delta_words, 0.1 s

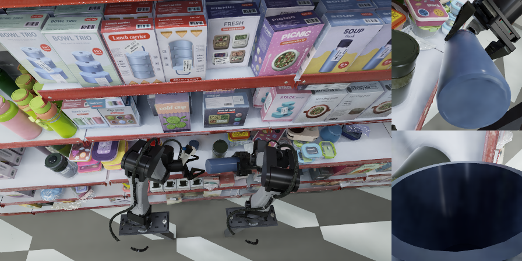R 179 1020 389, -49 82 29, 3 35 -94, 75. L 1 970 368, 94 31 16, 28 -39 -88, 93. Camera 1181, -2 87 50, 100 2 0

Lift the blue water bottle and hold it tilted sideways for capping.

R right 5 up 3 away 9 tipaway 1 tipright 1 close 22 L left 1 down 2 near 2 tipaway 0
